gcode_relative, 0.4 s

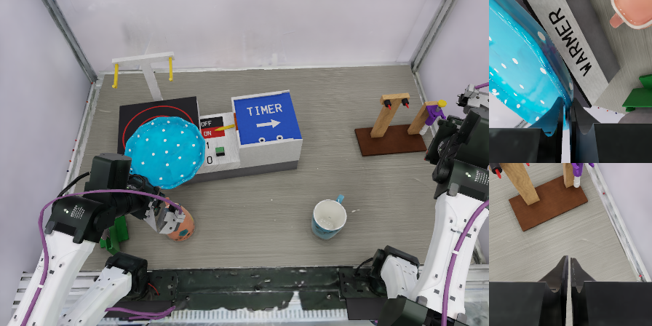R 242 -415 262, 79 -33 -52, -38 -93 1, 0. L 196 263 200, 56 -28 -78, -66 42 -62, 5. Camera -193 7 938, 51 2 -86, -1 -100 -3

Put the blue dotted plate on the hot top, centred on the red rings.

T2 G91 G1 X39.0 Y7.6 Z2.3 A0.5 B3.2 C6.9 S0.0
